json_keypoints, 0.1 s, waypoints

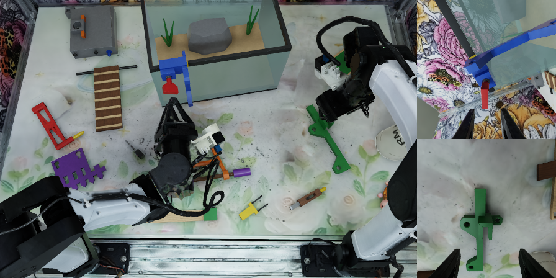R 354 -297 91, 7 0 -100, 45 -89 4, 67. L 315 97 187, 99 13 -1, -6 44 -90, 31. Camera -1 3 844, 34 2 -94, 1 -100 -2
{"right": {"points": [344.8, -296.5, 210.3, 334.4, -258.1, 89.1, 373.1, -335.9, 92.3]}, "left": {"points": [195.6, 80.9, 187.9, 312.9, 108.2, 164.1, 316.2, 85.8, 210.2]}}

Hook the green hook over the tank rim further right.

{"right": {"points": [343.6, -297.2, 200.9, 325.6, -256.6, 81.1, 363.3, -335.1, 80.6]}, "left": {"points": [195.7, 80.2, 187.2, 313.0, 107.7, 163.4, 316.4, 84.6, 209.5]}}
